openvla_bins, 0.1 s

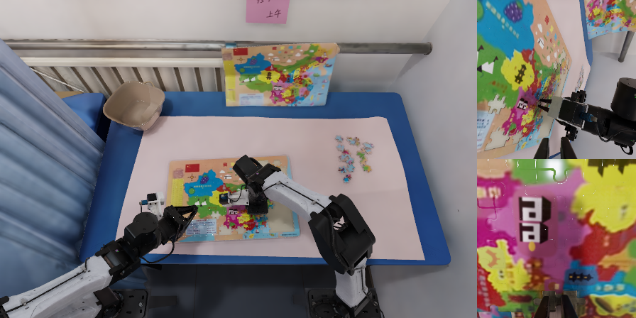R 46 160 913, -11 46 88, -4 -89 46, 11. L -134 152 800, 65 -37 67, 30 -68 -67, 11. Camera 904, -2 -45 -89

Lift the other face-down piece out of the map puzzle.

129 128 128 128 128 128 28 128 128 128 128 128 128 30
